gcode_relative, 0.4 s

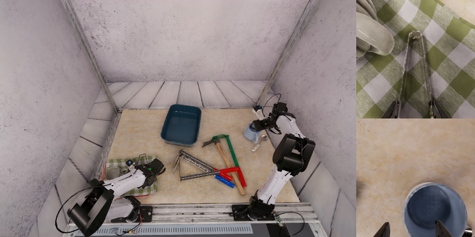R 463 -430 131, 50 19 -84, 31 -95 -3, 47. L 190 305 27, 40 49 -77, 76 -65 -1, 39. Camera -138 70 896, 66 0 -75, -1 -100 -1

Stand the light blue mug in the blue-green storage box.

T1 G91 G1 X-0.2 Y-0.4 Z0.3 A0.0 B-0.1 C0.2 S46.2
T2 G91 G1 X4.6 Y-4.5 Z33.8 A1.2 B1.9 C0.0 S0.0
